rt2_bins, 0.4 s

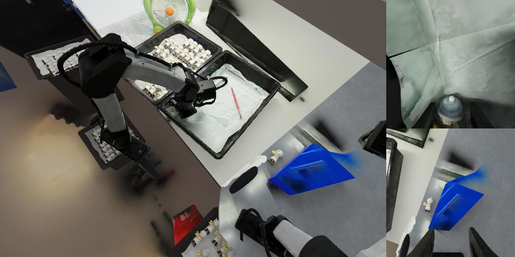R 272 -352 314, 46 1 -89, 0 -100 -1, 43. L 242 186 33, 14 27 -95, -42 -85 -31, 43. Camera -84 -76 715, 37 23 -90, 53 -85 0

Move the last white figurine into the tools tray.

0 128 128 128 128 128 128 141 128 128 128 128 128 128 136
